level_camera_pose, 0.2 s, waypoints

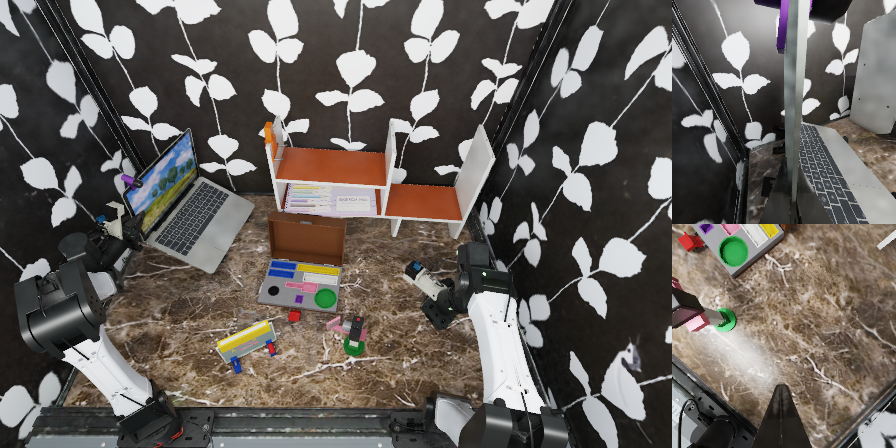R 221 730 356, -29 91 29, 71 0 70, 0. L -524 687 606, 28 -4 96, 95 16 -27, 4. Camera 882, 1 76 65, 100 -2 0
R555682339471591529571500570000 L369672402528496596595516473004

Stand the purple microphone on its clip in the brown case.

L374673400529495596589538475000
